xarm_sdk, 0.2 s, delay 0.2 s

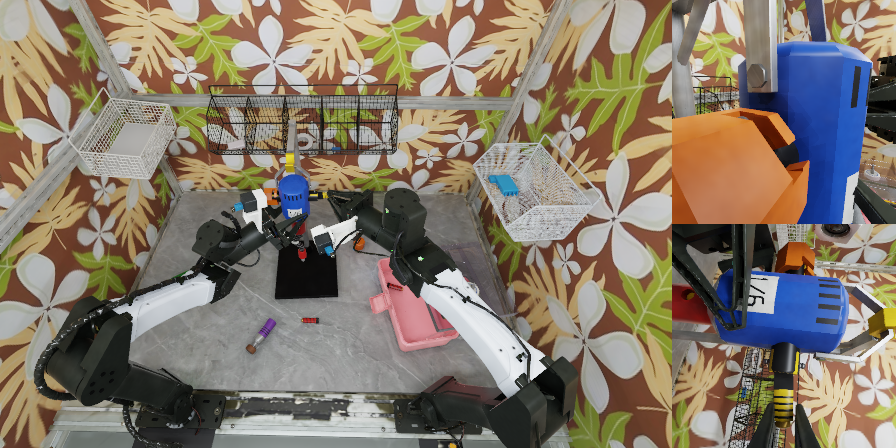R 342 -51 393, 69 72 -8, 1 10 100, 14. L 350 30 352, 50 -82 29, -85 -52 -1, 62. Camera -127 -66 871, 64 1 -77, 2 -100 0
right.set_servo_cartesian([342.3, -50.6, 393.2, 94.4, 3.6, 136.9])
right.set_gripper_position(124)
left.set_servo_cartesian([350.0, 30.1, 352.2, -2.3, -73.2, 123.8])
left.set_gripper_position(558)

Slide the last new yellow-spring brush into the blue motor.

right.set_servo_cartesian([342.8, -37.7, 394.7, 94.3, 3.4, 139.0])
right.set_gripper_position(105)
left.set_servo_cartesian([350.3, 30.4, 352.5, -3.0, -73.2, 124.3])
left.set_gripper_position(449)
